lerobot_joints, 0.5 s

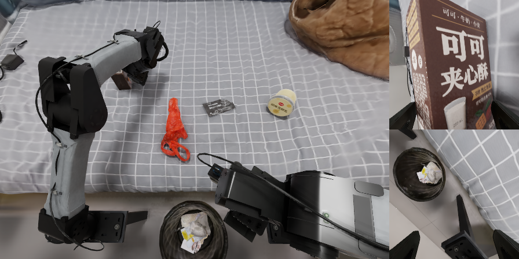R joints 72 69 50 -66 3 17, 70 -120 660, 8 8 -99, 82 -57 2, 92. L joints -17 146 125 -61 -52 -4, 530 283 615, 32 73 -61, -2 -64 -77, 92. Camera 57 -3 1113, 41 1 -91, 0 -100 -1
{"right_j1.pos": 72.5, "right_j2.pos": 68.9, "right_j3.pos": 50.5, "right_j4.pos": -65.5, "right_j5.pos": 3.0, "right_j6.pos": 17.1, "right_grip.pos": 99, "left_j1.pos": -17.2, "left_j2.pos": 146.3, "left_j3.pos": 125.1, "left_j4.pos": -61.1, "left_j5.pos": -52.0, "left_j6.pos": -3.7, "left_grip.pos": 99}

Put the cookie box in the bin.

{"right_j1.pos": 53.3, "right_j2.pos": 63.4, "right_j3.pos": 49.0, "right_j4.pos": -67.7, "right_j5.pos": 0.9, "right_j6.pos": 3.3, "right_grip.pos": 100, "left_j1.pos": -12.3, "left_j2.pos": 138.9, "left_j3.pos": 126.1, "left_j4.pos": -61.9, "left_j5.pos": -32.6, "left_j6.pos": -5.4, "left_grip.pos": 94}
